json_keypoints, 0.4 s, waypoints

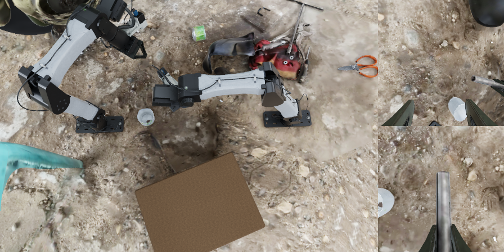R 72 67 134, 44 18 -88, 57 -82 11, 18. L 214 200 214, 6 -44 -90, -62 -72 31, 65. Camera -297 23 1026, 26 0 -96, -3 -100 -1
{"right": {"points": [19.3, 45.2, 239.7, 61.3, 82.9, 132.0, 82.9, 51.7, 136.3]}, "left": {"points": [206.7, 251.9, 321.5, 187.6, 168.8, 227.0, 239.9, 230.2, 200.5]}}

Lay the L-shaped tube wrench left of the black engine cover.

{"right": {"points": [-20.6, 61.4, 193.6, 28.3, 96.1, 89.1, 40.3, 80.2, 91.4]}, "left": {"points": [174.5, 128.1, 296.3, 141.3, 64.9, 191.5, 198.7, 120.1, 172.1]}}
